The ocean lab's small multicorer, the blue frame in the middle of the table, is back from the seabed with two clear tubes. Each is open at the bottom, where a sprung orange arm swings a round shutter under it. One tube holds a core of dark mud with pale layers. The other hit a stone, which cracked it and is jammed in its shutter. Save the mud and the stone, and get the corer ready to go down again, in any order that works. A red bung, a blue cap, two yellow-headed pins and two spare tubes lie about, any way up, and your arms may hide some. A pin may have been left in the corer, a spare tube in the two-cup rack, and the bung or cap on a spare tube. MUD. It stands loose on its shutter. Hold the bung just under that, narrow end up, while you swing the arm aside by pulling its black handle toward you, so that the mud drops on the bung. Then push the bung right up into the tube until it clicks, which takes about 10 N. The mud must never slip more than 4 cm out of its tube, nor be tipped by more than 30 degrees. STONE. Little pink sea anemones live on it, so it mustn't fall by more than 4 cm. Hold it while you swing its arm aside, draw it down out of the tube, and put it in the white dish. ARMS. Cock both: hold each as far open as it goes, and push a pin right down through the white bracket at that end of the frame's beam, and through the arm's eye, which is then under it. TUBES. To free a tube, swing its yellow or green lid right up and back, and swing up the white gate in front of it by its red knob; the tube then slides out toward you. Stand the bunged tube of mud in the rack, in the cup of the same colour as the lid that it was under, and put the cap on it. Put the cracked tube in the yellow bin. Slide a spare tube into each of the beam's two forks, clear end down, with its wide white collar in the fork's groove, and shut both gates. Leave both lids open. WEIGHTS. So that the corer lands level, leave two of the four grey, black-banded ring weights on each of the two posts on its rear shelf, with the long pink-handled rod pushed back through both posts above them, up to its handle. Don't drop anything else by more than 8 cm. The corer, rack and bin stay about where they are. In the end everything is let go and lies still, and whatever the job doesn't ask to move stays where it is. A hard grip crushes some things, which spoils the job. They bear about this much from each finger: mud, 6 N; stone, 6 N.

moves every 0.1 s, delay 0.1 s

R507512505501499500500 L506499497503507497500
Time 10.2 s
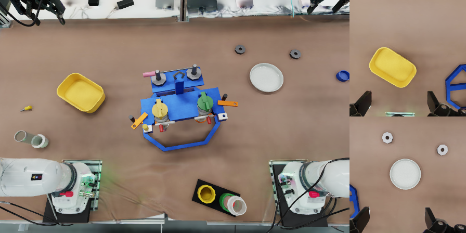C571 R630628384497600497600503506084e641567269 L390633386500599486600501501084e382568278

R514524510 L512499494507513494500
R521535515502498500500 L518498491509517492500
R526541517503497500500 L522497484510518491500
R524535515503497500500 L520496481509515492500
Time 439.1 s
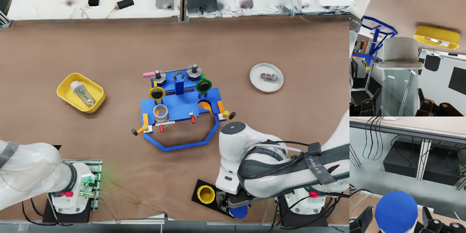C571 R556691223517571432403499476077e640568271 L324669274578509562439531573053e333585281

R499462515 L495460458488509492490e504490482
R500461514 L496464462488507493490
R502468511 L497473474491505495490
R505472512499501499500 L499475474491505495490
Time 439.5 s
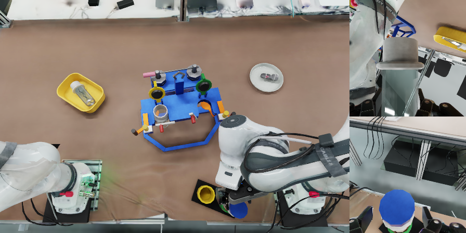C571 R555683226516571431403498475077e644568273 L325658261583508555447543573053e333583277

R508475514499501499500 L502476472490506495490
R510475517499501499500 L504473467488507494490
R509477515 L501479475490505496490
R511477517499501500500 L503478474490504496490
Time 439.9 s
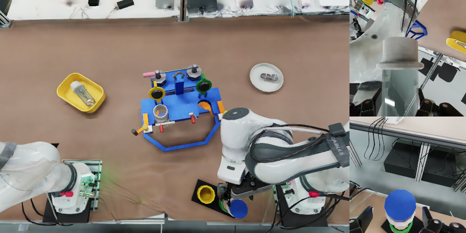C571 R556680230516570430403497475077e649569276 L328651252586507550454552572053e334581274

R514477519498501501500 L507478471489504495490
R517477522498501501500 L510476467487505494490
R516480518 L506481474489504496490
R519479521497501502500 L508481474489504497490
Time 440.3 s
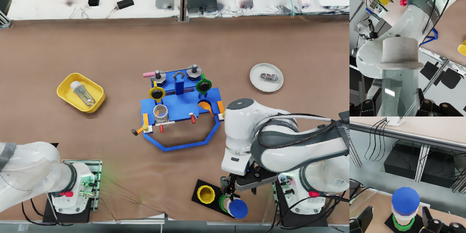C571 R558676235514569429403495476077e654571278 L332645243588506547460561568053e336580272

R522480524497501502500 L512481472488504496490
R525479528496501503500 L516479468487504495490
R522482522497501503500e542519517 L512484476489504497490e515488488
R524481525496500504500e545521516 L516485477489504497490e518487487
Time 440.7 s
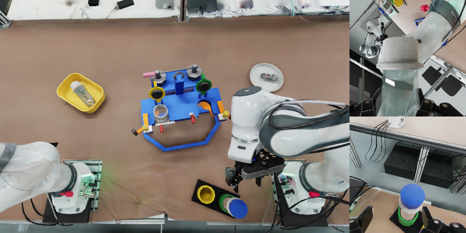C571 R562672242512568428403493477077e662573280 L337639233589506544465569563053e338578270

R527480528496500504500 L520486476487504496490
R530478533495500505500 L525485472486504495490
R525481527496500504500 L521490479489504496490
R525481530496500504507 L523494479488504497490
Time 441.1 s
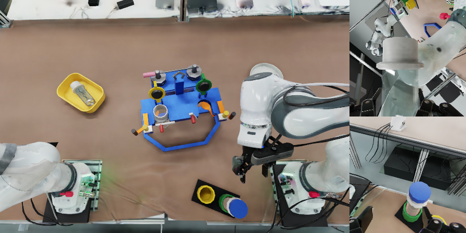C571 R568668250510565425403488477077e671577282 L343634225590505543469577555053e341575267

R526482533497500504507 L527496477487505496490
R528482539497499504507 L531495473485506495490
R523483533498500504500e532520505 L524499479488505497490
R524483535498500503500e531521506 L526500479488505497490e518492498
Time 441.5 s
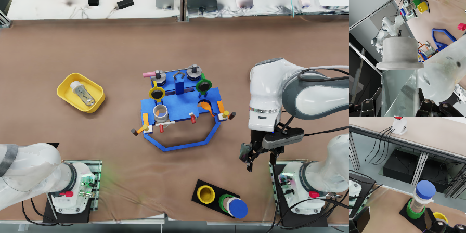C571 R574665258507563423404484478084e678580282 L352630218590504543474584547053e345573265

R526484536498500503500 L529501478486505496490e516493502
R529483540498499503500 L535500475485505495490
R524486533499500503500 L527502480487505496490
R524487535 L529503481487504496490
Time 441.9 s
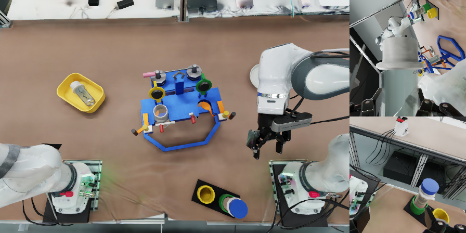C571 R580662268505561421404481479084e683583282 L362628212591504542479590538053e348571265

R526489537500500502500 L531503481485505495490
R529489542 L536502479484505494490e494507524
R524491535 L528502484486504495490e489510527
R525492536e515515506 L530500487485504494490
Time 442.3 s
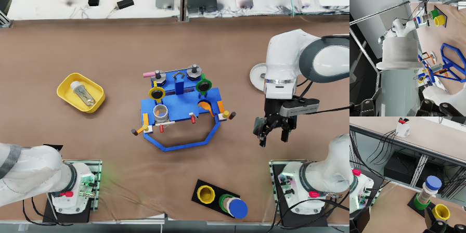C571 R585660277504560420404479479084e686585282 L372628206591504542483594529053e350571266

R526493537e514515508 L533498487483503493490
R529494541 L540497486481503492490
R524493533 L532498489484503494490
R523495533502500499500 L534499490484502493490
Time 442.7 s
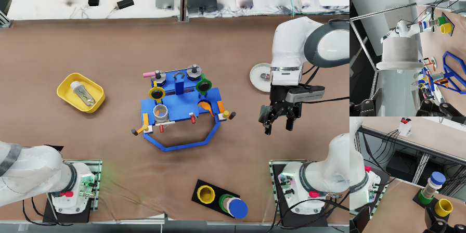C571 R591660287504560420404479480084e687586283 L382628202591503541488598518053e349572268

R523497533503499497500 L537500490483502492490e479516525
R525498536504499496500 L542500488481502491490e479515522
R521498530503499497500e505510510 L534500491484502493490
R520499530503498496500e503509511 L536499493484502492490
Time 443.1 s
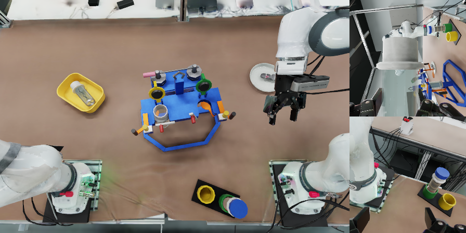C571 R596660295504562422404481480084e687587284 L394629200590503543494600506053e347573270

R519501530504498496500 L538500493484502492490
R520502532505498495500 L543501492482503491490
R517501526504498496500 L535501493485503493490
R518501525504498495500 L536501495485502492490
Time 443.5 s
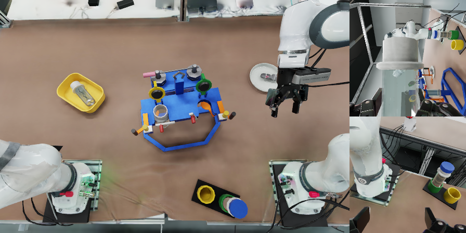C571 R600661302506564423403484479084e687588286 L405630198590502544500600495053e345574270

R518502525504498494500 L538501495484502491490
R519504527505498493500 L543502495483502490490
R517503523505499494500 L535501496486502492490
R516502522505499494500 L536502498486502492490e492504501
